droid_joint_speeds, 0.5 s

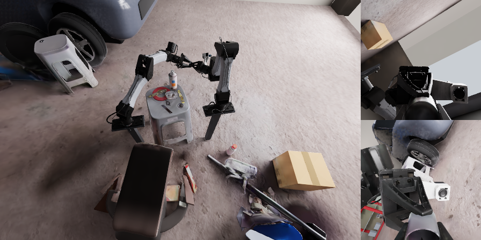R joints -3 113 25 79 -48 50, 382 -206 102, 70 70 -11, 32 -45 -84, 32. L joints -37 159 138 -23 68 -108, 395 -189 100, -35 -90 -26, 75 -44 49, 33. Camera -519 50 820, 51 -9 -86, -18 -98 -1

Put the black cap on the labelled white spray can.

[0.00, 0.01, 0.00, 0.01, 0.00, 0.00, 1.00, 0.00, -0.01, -0.02, 0.01, 0.00, 0.00, 1.00]
